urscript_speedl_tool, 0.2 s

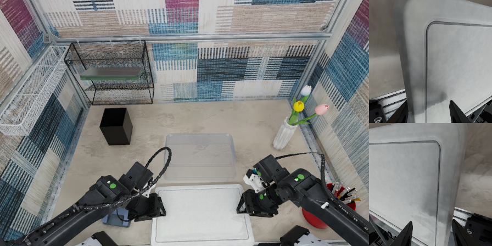R 184 750 232, -47 88 -6, 88 47 0, 50. L -110 762 226, 45 89 -4, 89 -45 5, 50. Camera 872, -2 77 63, 100 2 0

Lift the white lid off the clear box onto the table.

speedl(in_tool([-0.017, 0.070, 0.104, 0.00, -0.02, 0.01]), a=5) # right
rq_move(116) # right
speedl(in_tool([-0.019, -0.068, 0.103, -0.01, 0.00, -0.01]), a=5) # left
rq_move(116) # left
